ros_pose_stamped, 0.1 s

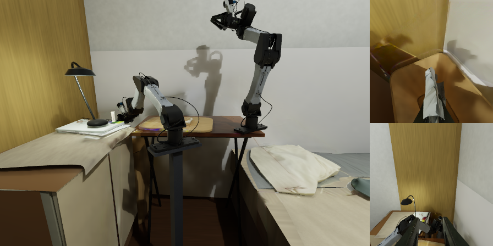R 255 -150 593, 49 86 17, 87 -49 0, 34. L 656 338 -23, 78 43 -45, 46 -89 -4, 10. Camera -584 529 262, 84 -49 -24, -51 -86 0
right_pose: {position: {x: 0.2548, y: -0.1496, z: 0.5932}, orientation: {x: -0.558, y: -0.325, z: -0.659, w: 0.385}}
right_gripper: {position: 0.0339}
left_pose: {position: {x: 0.6564, y: 0.3375, z: -0.0233}, orientation: {x: -0.828, y: -0.192, z: -0.507, w: 0.142}}
left_gripper: {position: 0.0104}

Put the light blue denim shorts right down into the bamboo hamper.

right_pose: {position: {x: 0.2547, y: -0.1496, z: 0.5932}, orientation: {x: -0.557, y: -0.325, z: -0.660, w: 0.385}}
right_gripper: {position: 0.0352}
left_pose: {position: {x: 0.6518, y: 0.3373, z: -0.0640}, orientation: {x: -0.865, y: -0.223, z: -0.433, w: 0.120}}
left_gripper: {position: 0.0063}
